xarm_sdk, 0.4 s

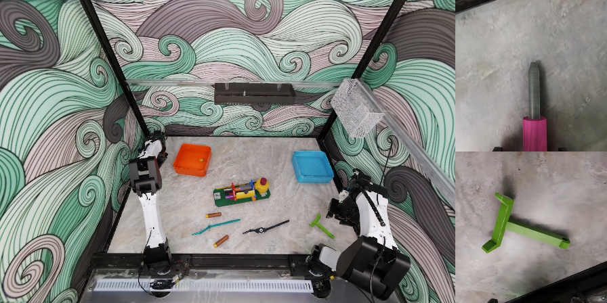R 152 -390 125, 0 0 -100, -49 -87 0, 50. L 496 461 14, 11 36 -93, 95 -32 -1, 38. Camera -135 54 887, 65 0 -76, 1 -100 1
right.set_servo_cartesian([151.7, -390.2, 125.1, 179.9, -0.3, -29.2])
right.set_gripper_position(445)
left.set_servo_cartesian([495.8, 460.5, 14.4, -179.2, -22.3, 71.3])
left.set_gripper_position(345)

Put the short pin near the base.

right.set_servo_cartesian([151.7, -390.0, 125.1, 180.0, -0.2, -29.3])
right.set_gripper_position(450)
left.set_servo_cartesian([499.9, 463.3, 15.4, -179.7, -22.4, 71.9])
left.set_gripper_position(344)
